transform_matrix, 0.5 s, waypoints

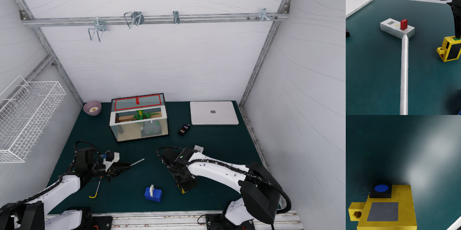R 143 -116 73, 0 0 -100, -86 -52 0, 0. L 213 145 124, 24 -93 -26, -97 -25 0, 16. Camera -129 -75 856, 67 0 -74, -2 -100 -2
right matrix: 0.518 -0.855 0.000 0.143 -0.855 -0.518 -0.003 -0.116 0.003 0.001 -1.000 0.073; gripper: 0.000
left matrix: 0.070 -0.969 0.237 0.213 -0.255 -0.247 -0.935 0.145 0.964 0.005 -0.265 0.124; gripper: 0.016

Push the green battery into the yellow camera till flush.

right matrix: 0.598 -0.801 -0.017 0.145 -0.801 -0.598 -0.009 -0.114 -0.002 0.019 -1.000 0.109; gripper: 0.064
left matrix: 0.068 -0.969 0.237 0.213 -0.251 -0.247 -0.936 0.145 0.966 0.004 -0.260 0.124; gripper: 0.000
